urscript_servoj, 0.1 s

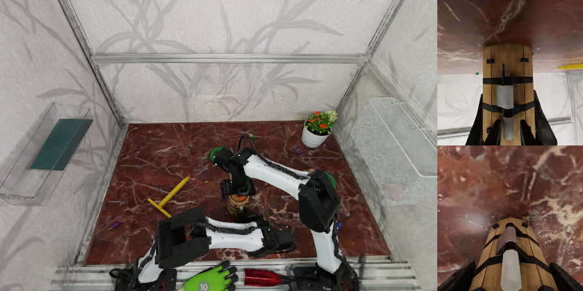R joints 46 119 99 -71 0 39, 274 -18 76, -1 0 -100, 13 -99 0, 79. L joints -79 117 80 -56 -60 88, 208 -28 94, 85 18 -50, -19 98 3, 20. Camera -124 66 885, 63 -1 -78, -1 -100 1
servoj([0.7960, 2.0790, 1.7256, -1.2311, -0.0039, 0.6833]) # right
rq_move(39) # right
servoj([-1.3868, 2.0489, 1.3922, -0.9753, -1.0464, 1.5430]) # left
rq_move(201) # left

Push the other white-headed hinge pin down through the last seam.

rq_move(59) # right
servoj([-1.3975, 2.0403, 1.3979, -0.9851, -1.0459, 1.5326]) # left
rq_move(187) # left
